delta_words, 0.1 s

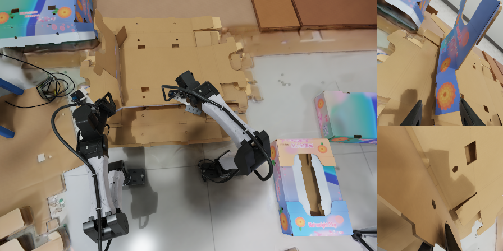R 56 826 428, 4 91 40, 27 -40 88, 12. L -311 755 406, -4 32 95, 81 -54 22, 45. Camera 1017, 3 93 36, 100 -3 0

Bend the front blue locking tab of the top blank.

R up 2 away 2 cw 1 tipleft 1 close 12 L right 3 up 1 near 1 cw 1 tipright 1 open 1
